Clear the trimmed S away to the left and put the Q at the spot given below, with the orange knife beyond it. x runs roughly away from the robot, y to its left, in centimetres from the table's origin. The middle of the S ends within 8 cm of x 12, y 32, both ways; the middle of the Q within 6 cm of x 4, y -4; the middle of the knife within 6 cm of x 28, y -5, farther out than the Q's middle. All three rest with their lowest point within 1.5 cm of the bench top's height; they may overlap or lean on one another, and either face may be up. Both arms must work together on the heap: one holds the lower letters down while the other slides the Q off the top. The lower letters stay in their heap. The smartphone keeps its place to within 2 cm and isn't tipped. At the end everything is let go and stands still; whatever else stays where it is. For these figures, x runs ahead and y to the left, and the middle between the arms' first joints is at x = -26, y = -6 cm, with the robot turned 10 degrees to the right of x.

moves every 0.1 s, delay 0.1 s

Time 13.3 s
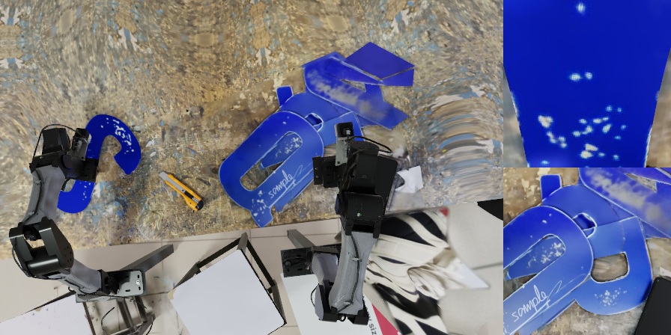C587 R547775274495588548599499511092 L370853270501600502599499487064

L508499507
L507499506
L506499505
L506499505
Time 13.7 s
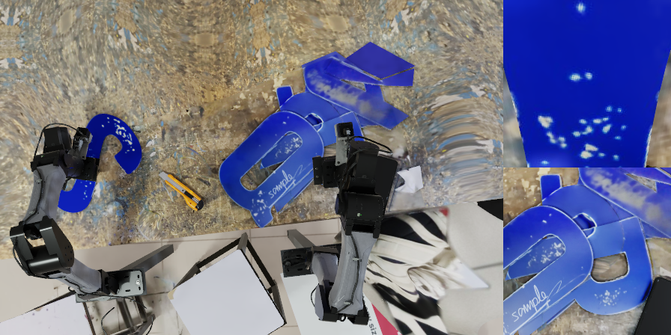C587 R547775274495588548599499511092 L370853271501600501599499487064

L506484505502502500490
L506470505503502501490
L504469504503502501490
L499469503504502501490
L490470498504502501490
L485470494505502501490
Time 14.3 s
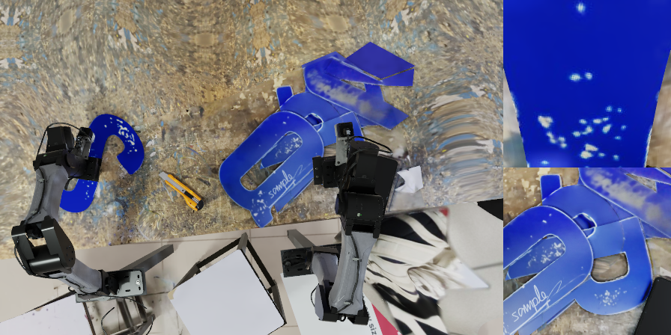C587 R547775274495588548599499511092 L372853271501600500599499486064

L477471487505502501490
L471471480505502501490
L466471476505503501490
L464471476506504501490
